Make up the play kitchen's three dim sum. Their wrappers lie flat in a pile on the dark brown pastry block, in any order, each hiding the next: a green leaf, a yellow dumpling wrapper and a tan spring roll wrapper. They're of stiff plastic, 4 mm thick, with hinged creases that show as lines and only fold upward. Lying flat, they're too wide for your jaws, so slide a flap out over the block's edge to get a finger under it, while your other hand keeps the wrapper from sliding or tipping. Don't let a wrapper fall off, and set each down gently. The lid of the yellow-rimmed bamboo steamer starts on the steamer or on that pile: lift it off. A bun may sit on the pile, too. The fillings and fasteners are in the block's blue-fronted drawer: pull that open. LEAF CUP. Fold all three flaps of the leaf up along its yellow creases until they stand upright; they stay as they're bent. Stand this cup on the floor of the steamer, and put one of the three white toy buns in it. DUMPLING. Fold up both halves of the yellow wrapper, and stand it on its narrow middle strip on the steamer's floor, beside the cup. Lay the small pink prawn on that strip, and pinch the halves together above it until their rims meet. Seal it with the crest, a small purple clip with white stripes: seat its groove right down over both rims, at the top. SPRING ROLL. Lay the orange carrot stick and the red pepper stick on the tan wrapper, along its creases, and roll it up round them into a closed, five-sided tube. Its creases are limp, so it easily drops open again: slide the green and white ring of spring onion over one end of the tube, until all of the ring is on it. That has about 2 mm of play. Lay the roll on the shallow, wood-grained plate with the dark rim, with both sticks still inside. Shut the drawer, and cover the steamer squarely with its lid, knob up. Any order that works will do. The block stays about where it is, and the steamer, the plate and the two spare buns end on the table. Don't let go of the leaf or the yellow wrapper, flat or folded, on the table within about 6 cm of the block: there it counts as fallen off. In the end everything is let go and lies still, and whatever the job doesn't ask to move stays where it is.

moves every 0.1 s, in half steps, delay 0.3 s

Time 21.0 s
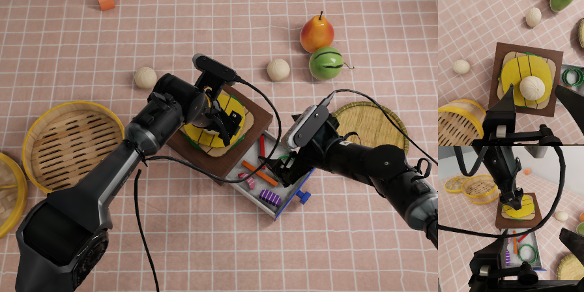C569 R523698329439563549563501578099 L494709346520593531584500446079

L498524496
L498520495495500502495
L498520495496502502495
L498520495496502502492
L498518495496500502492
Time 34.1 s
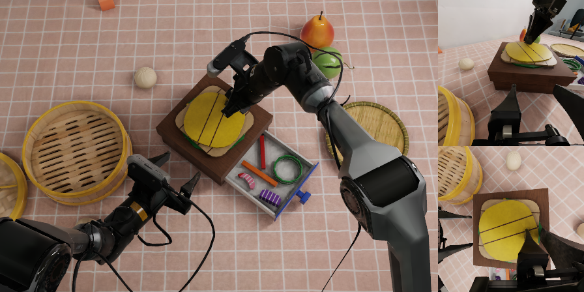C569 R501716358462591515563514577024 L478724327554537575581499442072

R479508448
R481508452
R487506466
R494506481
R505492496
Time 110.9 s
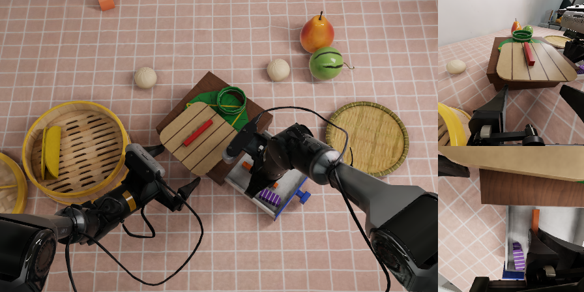C569 R517734324485598510559501580009 L476726328564543564571500429099

R501430493503540503500
R498444496504546505500
R492456501505546507500
R487460506505548507500
R481464511506548508500
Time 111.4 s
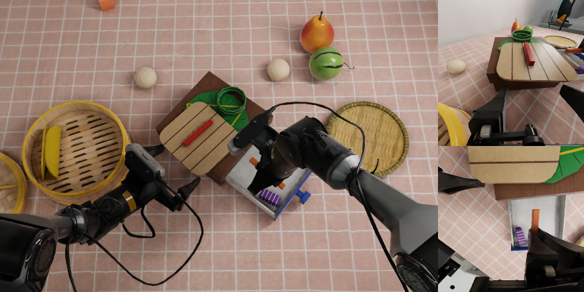C569 R519719319486599510571503570009 L476726328564543564571500429099

R476468515505546511500
R471472519506546513500
R466474522506546513500
R463478525504546514500
R460482529504546514500
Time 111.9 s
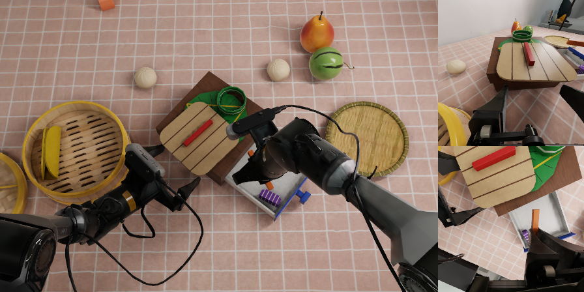C569 R515714320485598515590507543009 L476726328564543564571500429099

R460482529504546514500
R462482528504546514500
R464482527502546514500
R465482529501546513500
R465484531501546513500
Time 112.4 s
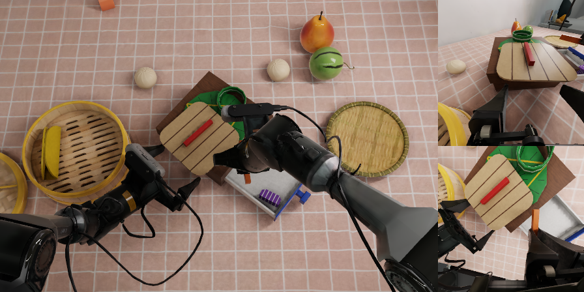C569 R507712323483597520598515511009 L476726328564543564571500429099

R469484529502546510500
R471484528502546510500
R472484530502546510500
R471484533502548510500
R473486532502546510500
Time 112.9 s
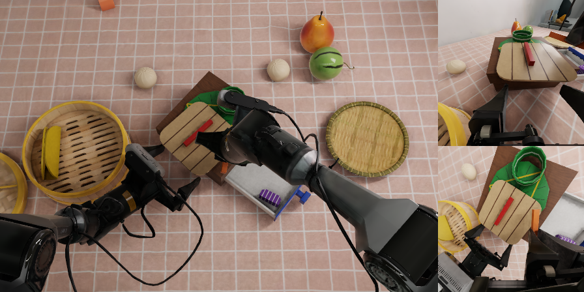C569 R499711328482595525595523478009 L476726328564543564571500429099

R484488523502532505500
R486488522504528505500
R487488521504524505500
R486488522504524505500
R490488517506520504500
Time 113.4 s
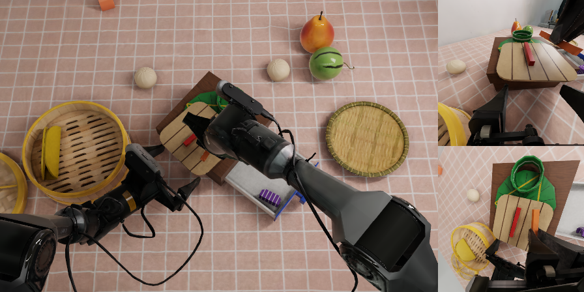C569 R492710333484594529582529451009 L476726328564543564571500429099

R492488517505518502500
R492488517505518502500
R490488517504518505500
R492488517504518505500
R495488513505512502500
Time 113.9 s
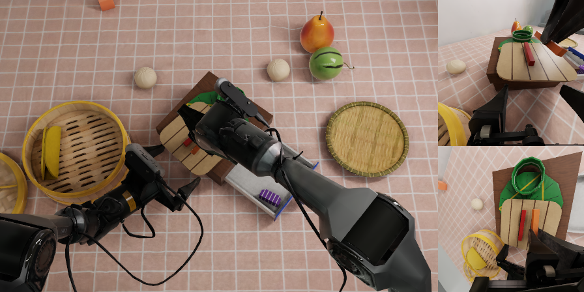C569 R489710336485594532573532440009 L476726328564543564571500429099

R500488511504506500500
R503488507
R505488507
R505488507
R507488506
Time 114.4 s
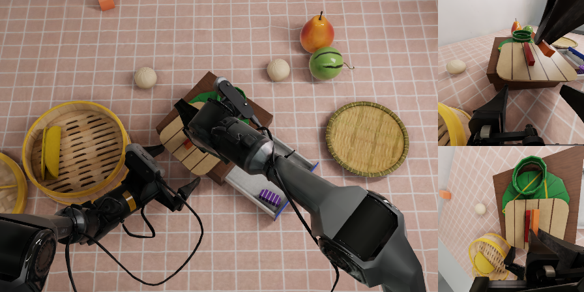C569 R486710338486593534566534433009 L476726328564543564571500429099

R504490505
R503492503
R503492503
R501494502
R500494500
R500494500
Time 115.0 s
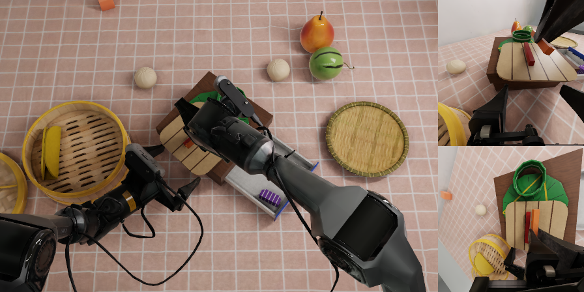C569 R487710338487593535567534434009 L476726328564543564571500429099

R500494500
R500496500
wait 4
R498508501
R498514501499500498500
R498520501
R496524502498500496500
R496528502
R496534500497500497500
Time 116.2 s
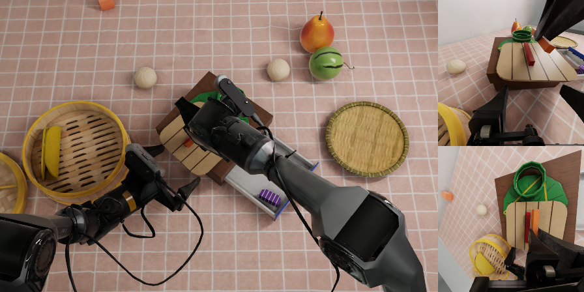C569 R487709338487593535567535434009 L476726328564543564571500429099

R494532501
R496528500
R496524500
R497520499497498497514
R497520499497498497508
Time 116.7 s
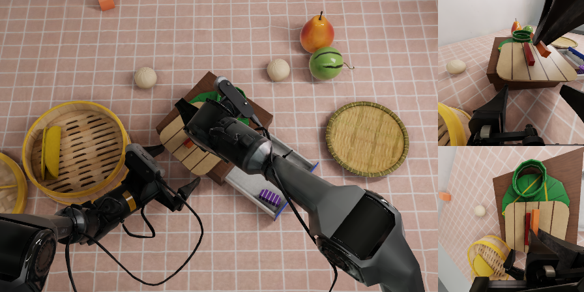C569 R487711339488593535566534433009 L476726328564543564571500429099

R497520499
R499518498
R499514498
R497508499
R497506499
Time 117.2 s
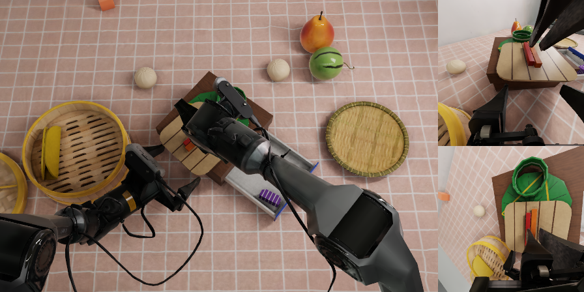C569 R487713339488593535566533433017 L476726328564543564571500429099

hold
hold
hold
hold
R506478499499500503540 L501502508
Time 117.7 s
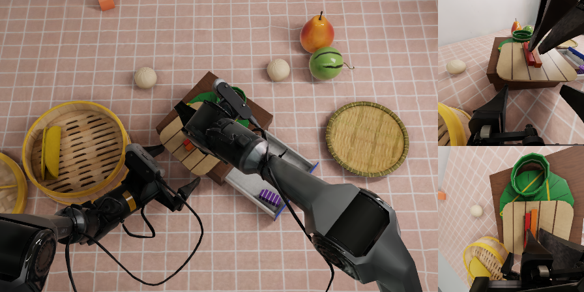C569 R487714339489593534567532433017 L476726328564543564571500429099

R513458499500498504540 L505504515498502501500
R526462495499492512540 L504504514
R540472496500488515540 L502506510
R548488494499486518535 L502510504
R548500494499484518518 L499510503
R545504493498484521500 L499508503
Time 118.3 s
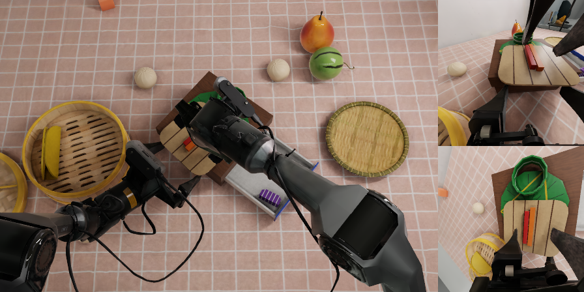C569 R488711338485593532569534435073 L476725330564542564571500429099

R543504494498484521500 L499508503
R529514496500490515500 L499506503
R514522498502494510500 L499504503
R507522501
R505520502
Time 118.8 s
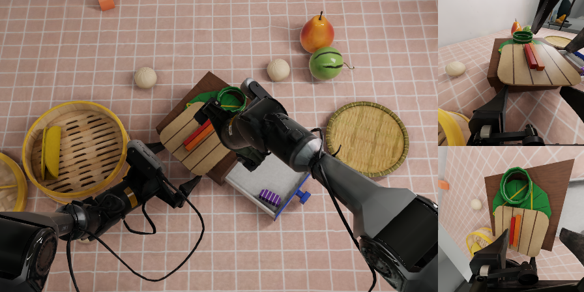C569 R498712336470591527571540442099 L477726330564543563570500429099

R505518502
R505518502
R505518502
R505520502
R505522502
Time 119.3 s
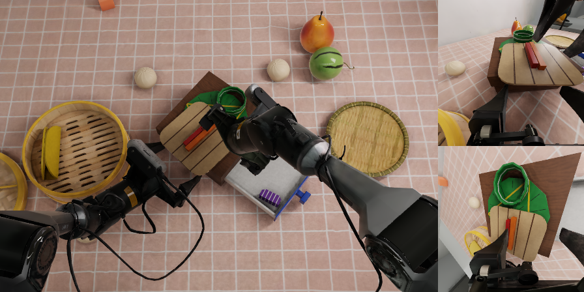C569 R498717336466590527571543444099 L477726330564544563570500429099

R507524501
R507520501
R507514501
R507508501
R506508499
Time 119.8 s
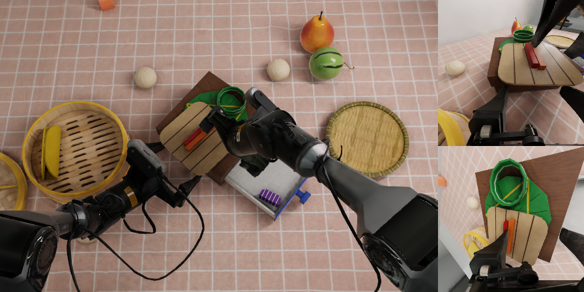C569 R498719336466590528571544444099 L477726330564544563570500429099

R506508499
R506508499
R506506499
R505506498
R505506498
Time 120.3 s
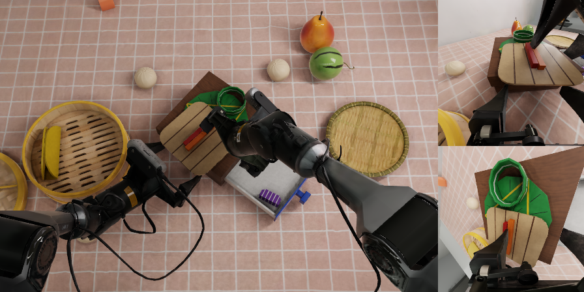C569 R498720336466589528570545444099 L477726330564544563570500429099

R505506498
R505506498
R504504498
R503504497
R504504498
R504504498
R504504498
R504504498
R503504497
R504504498
hold
L501486502
L503472503502500499500
L503458501
L503448501
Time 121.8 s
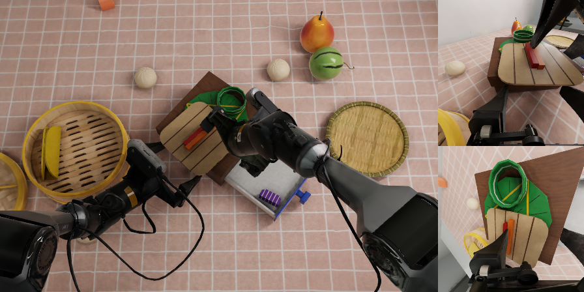C569 R498720336465589529570545444099 L477726330564544563570500429099

L504446500
L504446500
L515452509
L523458516
L529468522
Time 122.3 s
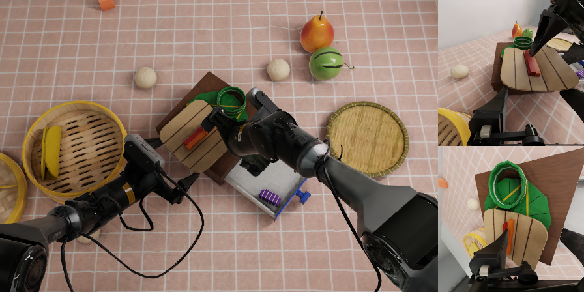C569 R499720336465589529569545444099 L476720330563545563571500429099

L532474523
L529478522
L526486519
L522490514
L515494509
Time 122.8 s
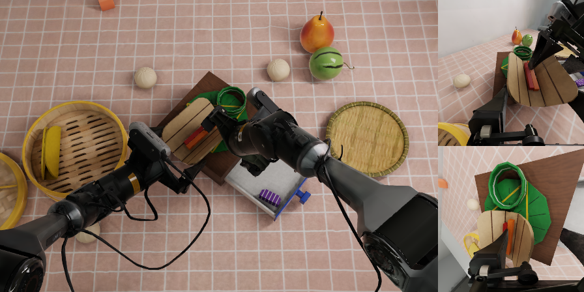C569 R499720336465589529569545444099 L480714334564544563570501429099

L512494508
L515494509
L516494511
L516494512
L513496510
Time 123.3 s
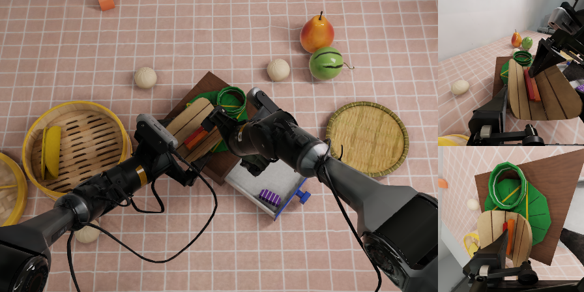C569 R499720336465589529569545444099 L483713337564544563570501429099

L509496505
L507498501
L506498499498500496495
L504498500498500496495
L504498498499500498492
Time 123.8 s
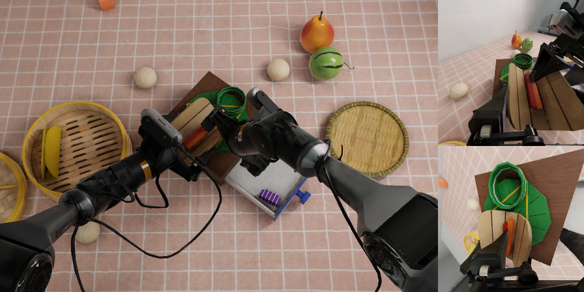C569 R499720336465589529569545444099 L485712339564544563570501429099

L504498498499500498492
L504498498500500500492
L502498499500500500492
L500498500500500500492
L498498501500498500492
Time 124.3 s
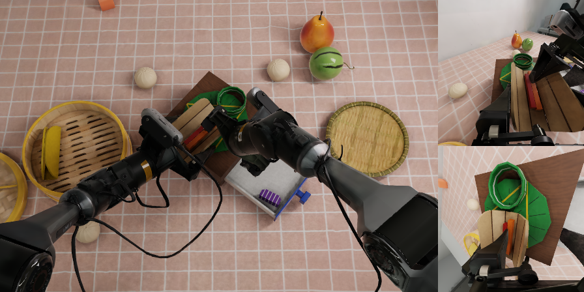C569 R499720336465589529569545444099 L485712339564544563570500429087

L498498501500498500494
hold
hold
hold
hold
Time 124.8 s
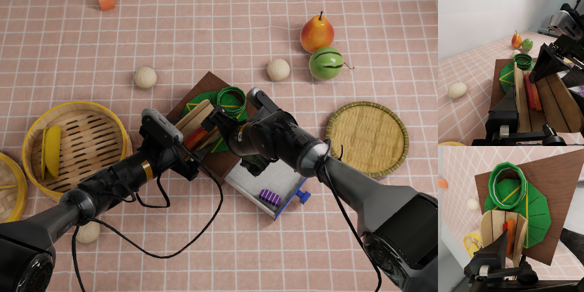C569 R499720336465589529569545444099 L485712339564544563571500429075

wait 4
R503476497
R507452495
R516428486
R522406486
R513406499509500505500
R516410530529498507500 L496502502
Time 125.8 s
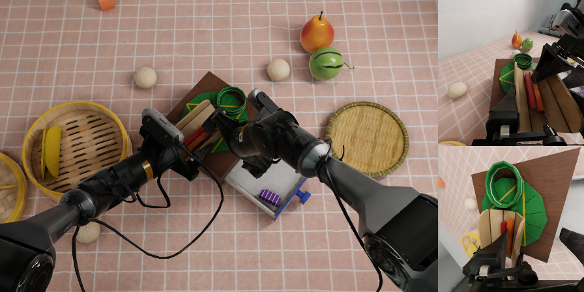C569 R500720335466590527570543443099 L485712339564544563571500429075

R524416553546494506500 L495502502
R527424567556490503500 L495502502500500500495
R524430575563484503500 L496502502500500500495
R520434570561480499495 L498492501500500500492
R518436564560476497495 L500482500500502500492
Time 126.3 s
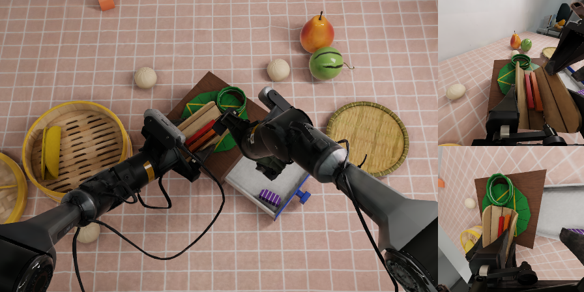C569 R507712332471591529574541446100 L486712339564543563570500428074

R516440556557472495492 L503476501500502500492
R516442552555470491492 L504472500
R512440547554468489492 L505476502
R510440546552466490492 L505482502
R506442543550466489494 L505490502
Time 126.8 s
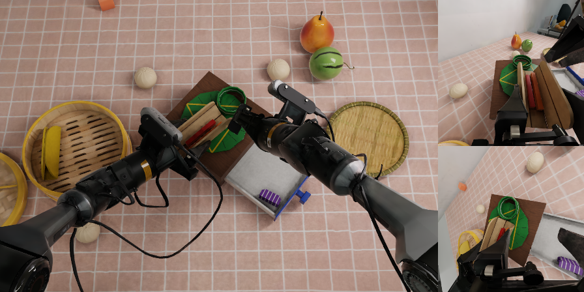C569 R514711340472582549584546471090 L485710339564544563570499429061

R505442541549464487500 L505492502
R504444538549464487500 L505492502
R501444537549462487500 L505492502
R498444534548462490500 L505492502
R495444533546460490500 L504494500
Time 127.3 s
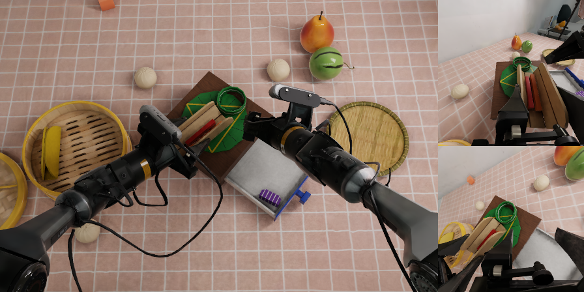C569 R519712344471576559593538497080 L485709339564544563571499429060

R489448529544458491500 L503496501
R485450526544456491500
R479452522543456494500
R475456522542454497500
R469458518539452500500
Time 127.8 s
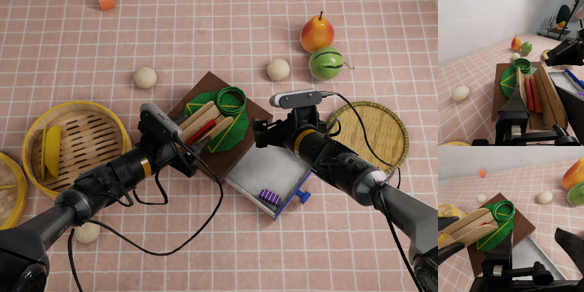C569 R523713347465567566593521529080 L485707339564543563570500429060

R463458516538452503500
R458456514536454508500
R457454512534458511500
R460454513530464513500
R468452512525474511500
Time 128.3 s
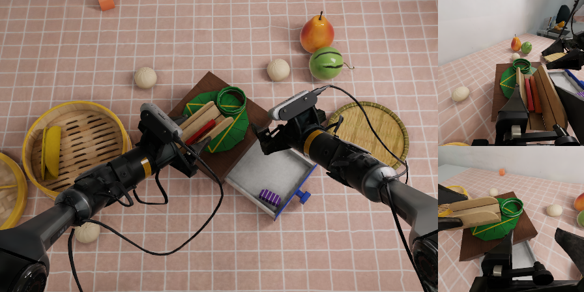C569 R521714349449558564581507558080 L486707339564543563570500429060

R469450514525476513500
R468446516526476515500
R466446517527474516500
R471442517524480515500
R477442517521486513500
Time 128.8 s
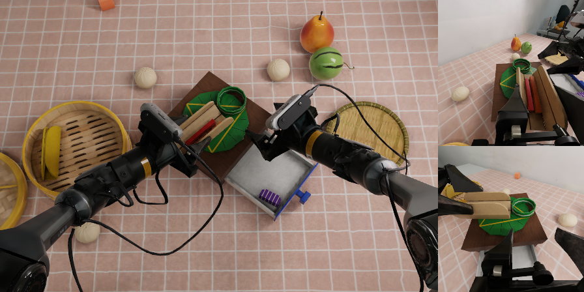C569 R517716348437552558569504572080 L486707339564543563570500429060

R481442517518492512500
R484442518518494512500
R485444520518494512500
R485444520516494511500
R489454516513496510500
